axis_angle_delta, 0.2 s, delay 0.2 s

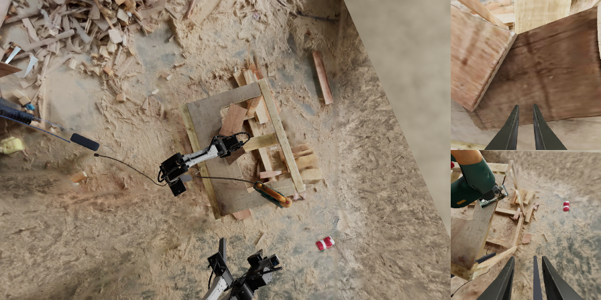R 262 -277 903, 59 11 -80, 5 -99 -10, 40. L 367 315 760, 17 10 -98, -23 -96 -14, 20. Camera 280 156 2164, 6 10 -99, 88 -48 0

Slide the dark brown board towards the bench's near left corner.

right rotation: -0.25 -0.43 0.87 0.1; gripper: 4.0
left position: 0.0 2.3 -0.1; rotation: 0.76 0.01 -0.65 4.7; gripper: 4.4
